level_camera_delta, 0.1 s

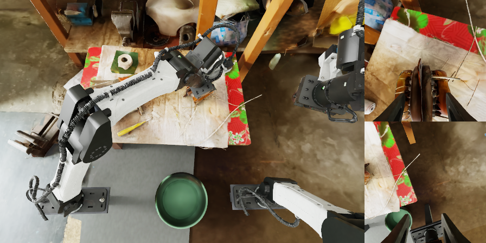R 346 448 242, 14 93 35, 95 -3 -30, 45. L 109 599 378, 37 84 39, 44 21 -87, 56. Camera 1039, 5 93 36, 100 -6 0

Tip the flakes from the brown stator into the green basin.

R504494511503501502501 L494506497498500504499
